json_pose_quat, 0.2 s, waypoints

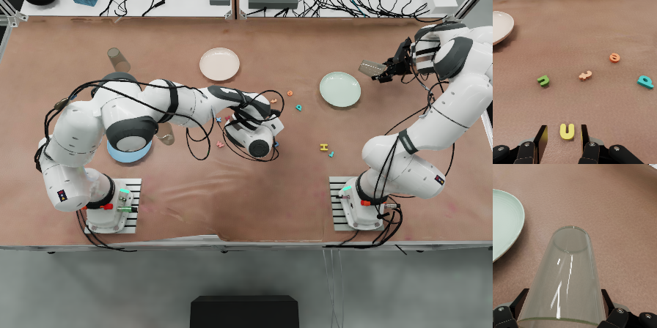R 604 -691 29, 34 58 -74, 86 -52 -1, 79. L 322 -122 73, 70 -12 -70, -17 -98 0, 42. Camera -276 -23 1193, 33 -2 -94, -2 -100 1
{"right": {"position": [0.604, -0.691, 0.029], "rotation": [0.181, -0.813, -0.457, -0.312], "gripper": 0.079}, "left": {"position": [0.322, -0.122, 0.073], "rotation": [0.034, 0.919, -0.081, 0.384], "gripper": 0.042}}

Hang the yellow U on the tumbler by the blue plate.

{"right": {"position": [0.600, -0.690, 0.052], "rotation": [0.170, -0.817, -0.467, -0.292], "gripper": 0.058}, "left": {"position": [0.323, -0.121, 0.073], "rotation": [0.033, 0.919, -0.082, 0.384], "gripper": 0.041}}
